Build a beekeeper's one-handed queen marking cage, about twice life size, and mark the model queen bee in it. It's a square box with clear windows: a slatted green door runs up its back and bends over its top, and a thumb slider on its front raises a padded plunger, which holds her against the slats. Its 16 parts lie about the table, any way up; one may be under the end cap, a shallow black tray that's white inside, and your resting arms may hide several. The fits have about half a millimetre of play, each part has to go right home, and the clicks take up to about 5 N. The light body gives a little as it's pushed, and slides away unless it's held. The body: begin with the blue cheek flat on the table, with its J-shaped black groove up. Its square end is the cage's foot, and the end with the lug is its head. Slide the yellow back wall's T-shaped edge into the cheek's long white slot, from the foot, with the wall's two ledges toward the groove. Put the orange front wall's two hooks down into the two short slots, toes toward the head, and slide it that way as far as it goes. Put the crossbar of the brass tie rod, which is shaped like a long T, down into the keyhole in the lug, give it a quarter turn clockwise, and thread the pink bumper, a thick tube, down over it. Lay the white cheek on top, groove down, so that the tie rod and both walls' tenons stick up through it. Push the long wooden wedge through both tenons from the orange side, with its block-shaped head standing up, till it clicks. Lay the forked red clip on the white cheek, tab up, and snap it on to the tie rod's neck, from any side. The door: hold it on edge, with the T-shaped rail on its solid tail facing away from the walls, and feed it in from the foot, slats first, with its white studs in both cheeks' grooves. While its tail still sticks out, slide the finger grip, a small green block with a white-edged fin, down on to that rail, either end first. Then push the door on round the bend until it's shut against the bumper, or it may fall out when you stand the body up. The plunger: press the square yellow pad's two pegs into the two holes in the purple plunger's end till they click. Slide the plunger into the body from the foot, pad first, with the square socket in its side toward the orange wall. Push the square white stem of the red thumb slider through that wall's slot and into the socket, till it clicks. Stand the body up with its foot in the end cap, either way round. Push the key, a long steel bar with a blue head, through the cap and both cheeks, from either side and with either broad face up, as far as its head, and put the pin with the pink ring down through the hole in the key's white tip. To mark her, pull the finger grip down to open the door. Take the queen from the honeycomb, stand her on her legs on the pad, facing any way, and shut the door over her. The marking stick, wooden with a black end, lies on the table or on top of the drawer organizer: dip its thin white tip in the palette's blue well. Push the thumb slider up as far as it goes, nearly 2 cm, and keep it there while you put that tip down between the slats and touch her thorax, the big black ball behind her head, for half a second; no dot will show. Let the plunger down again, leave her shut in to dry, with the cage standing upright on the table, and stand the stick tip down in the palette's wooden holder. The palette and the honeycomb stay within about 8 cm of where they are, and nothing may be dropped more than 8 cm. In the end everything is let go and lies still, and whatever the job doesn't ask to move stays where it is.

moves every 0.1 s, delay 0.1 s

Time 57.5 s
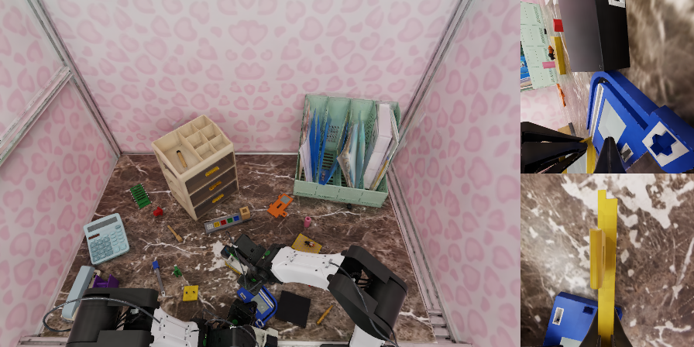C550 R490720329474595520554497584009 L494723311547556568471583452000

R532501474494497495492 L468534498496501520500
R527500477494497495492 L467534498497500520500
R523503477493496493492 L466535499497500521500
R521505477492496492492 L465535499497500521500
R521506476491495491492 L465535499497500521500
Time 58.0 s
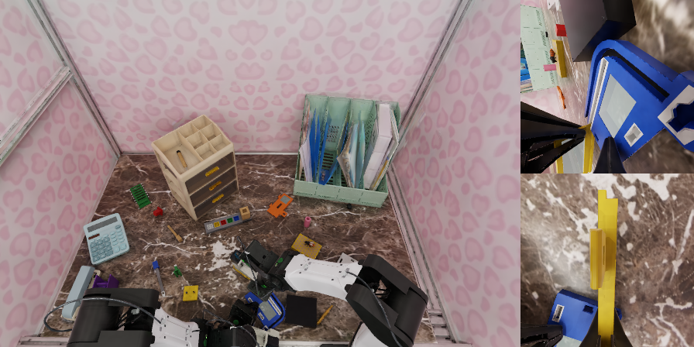C550 R496720325473594520555498584009 L495723311548556568472583452000

R521506476491495491492 L465535499497500521500
R523507474491495490492 L465535499497500521500
R525509473490495489492 L465535499497500521500
R527510472489495488492 L465535499497500521500
R528511470489495488492 L465535499497500521500
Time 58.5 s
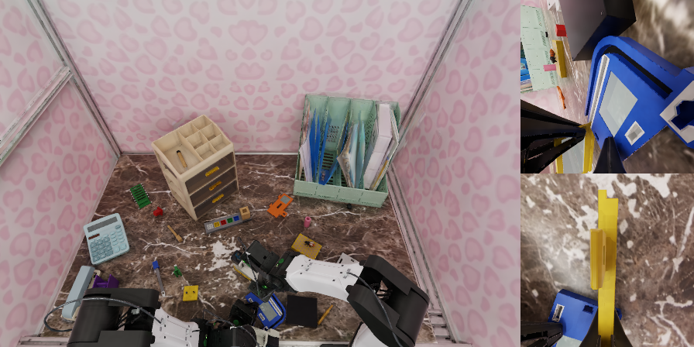C550 R496720325473594520555498584009 L495723311548556568472583452000

R528511471489495488492 L465535499497500521500
R527511471489495488492 L465535499497500521500
R526510472489495488492 L465535499497500521500
R526510472489495488492 L465535499497500521500
R526510472489495488492 L465534499497500521500
R526510472489495488492 L465534499497500521500
R526510472489495488492 L465534499497500521500
R526510472489495488492 L465534499497500521500
R526510472489495488492 L465534499497500521500
R520509477489502489492 L465534499497500521500
R515507482490509491492 L465534499497500521500
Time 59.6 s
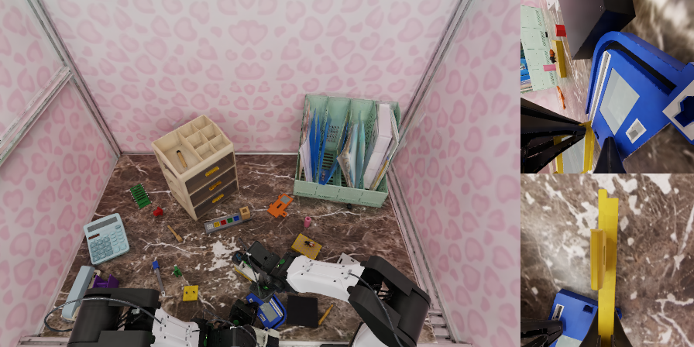C550 R497720324473594520555498584009 L495723311548556567472583452000

R512506487490515492492 L465534499497500521500
R508505490491516493492 L465535499497500521500
R506504493492516495492 L465534499497500521500
R505504493493512495492 L465534499497500521500
R503503495495511496492 L465534499497500521500
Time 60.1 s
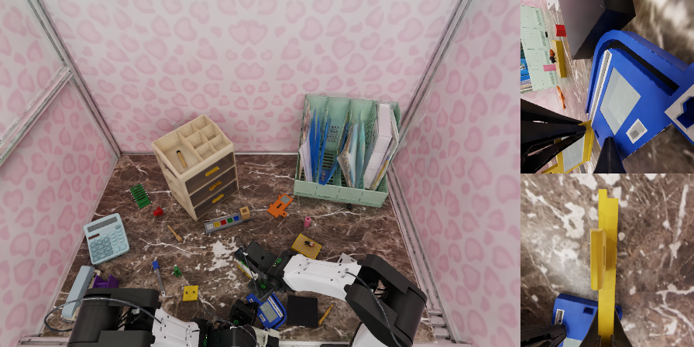C550 R497721324478595520567500574009 L495723311548556567472583452000

R500502497496510497492 L465534499497500521500
R498502499497511498492 L465534499497500521500
R496501502497512499492 L465534499497500521500
R494500503498512500492 L465534499497500521500
R494500503499508500492 L465534499497500521500
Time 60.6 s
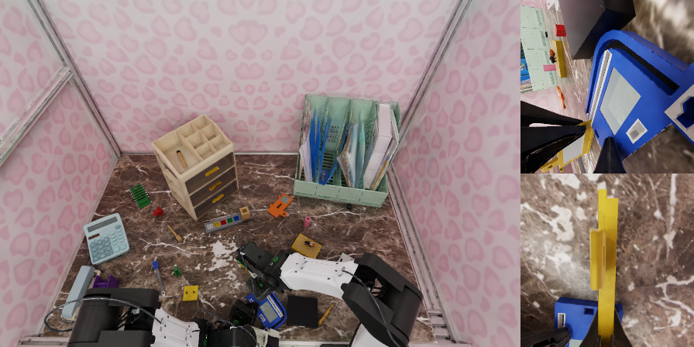C550 R497721324481596519576502565009 L495723311548556567472583452000

R494500503500505500492 L465534499497500521500
R494500503500503501492 L465534499497500521500
R494500503 L465534499497500521500
R494500503 L465534499497500521500
R494500503 L465534499497500521500
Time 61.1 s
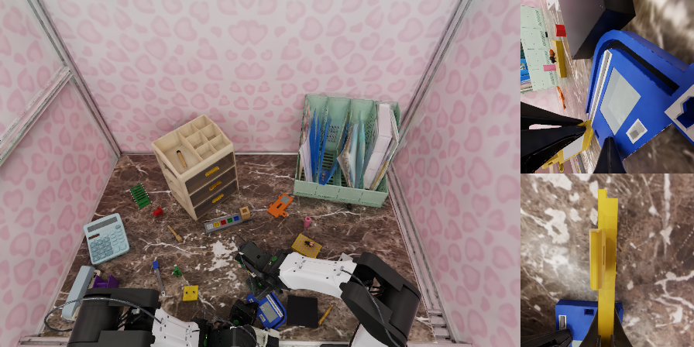C550 R497721324483597519579502562009 L495723311548556567472583452000

R495501502 L465534499497500521500
R495501502 L465534499497500521500
R496498499499502500492 L465534499497500521500
R498495496499503500492 L465535499497500521500
R501495492499503501492 L465534499497500521500
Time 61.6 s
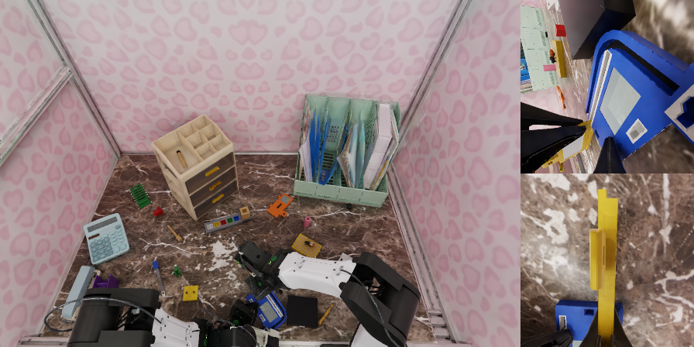C550 R498721324483597519580502560009 L495723311548556567472583452000

R504495488 L465534499497500521500
R507495484 L465535499497500521500
R508495482 L465534499497500521500
R508495482 L465534499497500521500
R510495480 L465534499497500521500
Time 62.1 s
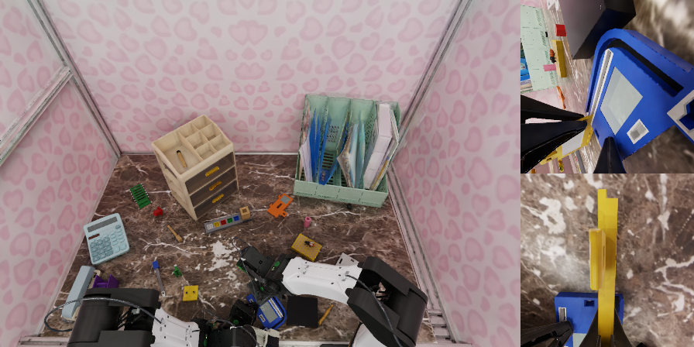C550 R500721322483596521581502558009 L495723311548556568472583452000

R512496476497499500492 L465535499497500521500
R513497473496497499492 L464535499497500521500
R514498470495496498492 L464536499497500522500
R516499466494495498492 L463537499497500523500
R518501461492494497492 L462538498497500523500
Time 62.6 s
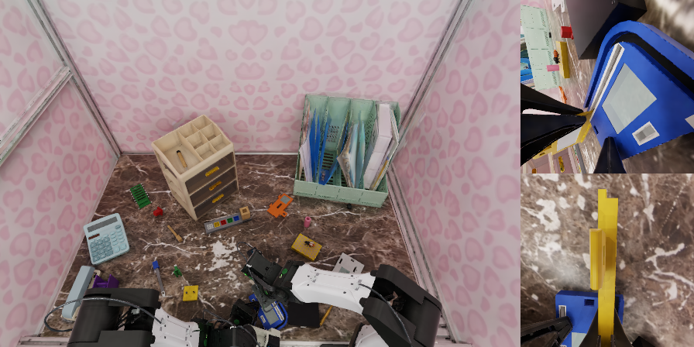C550 R502719321482594527585501553009 L496722311549554568474584452000

R519502457491492496492 L461539498496500524500
R519505453489491495492 L460540498496500524500
R520507449487489495492 L459541497496500525500
R522511448484488493492 L458543497496500526500
R524515446482487491492 L457545497496500527500
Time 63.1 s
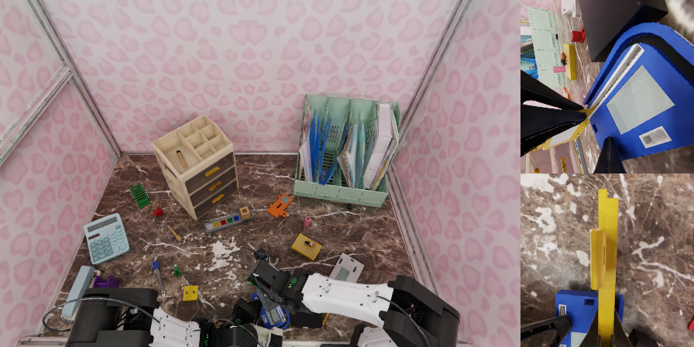C550 R505716320480591536588500548009 L498720311551552569477585452000

R524517445480485490492 L455547497496500527500
R523518446480485489492 L454547497496500527500
R525520444479484488492 L454548497496500528500
R526521443478484487492 L454548497496500528500
R529523441477484487492 L453548497495500528500
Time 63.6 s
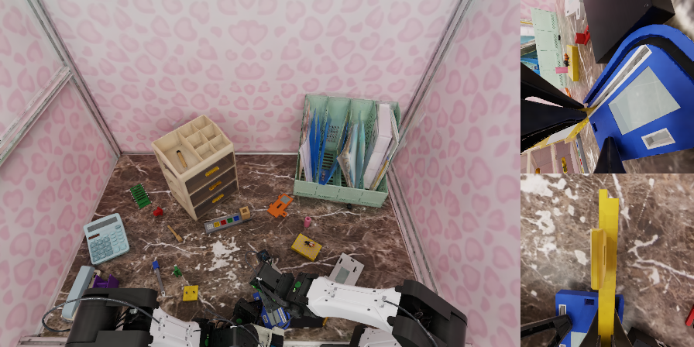C550 R506715320479590539589500546009 L498719311552551569478585453000

R531524440477483486492 L453549497495500528500
R531524440477483485492 L453549497495500529500
R530524440476483485492 L453549497495500529500
R529525440476482484492 L452550497495500529500
R529525440476482484492 L452550497495500529500
